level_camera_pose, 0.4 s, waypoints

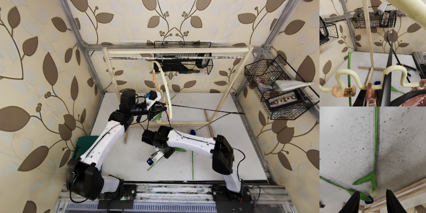R 35 798 327, 13 97 20, -67 -6 74, 39. L 23 552 446, 96 17 24, 23 9 -97, 15. Camera 900, 0 77 63, 100 0 0
R509700332513597520433494574039 L506638362596517524523509403015

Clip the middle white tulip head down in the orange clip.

R507716335519597515433501574040 L506638362596517524523509403009
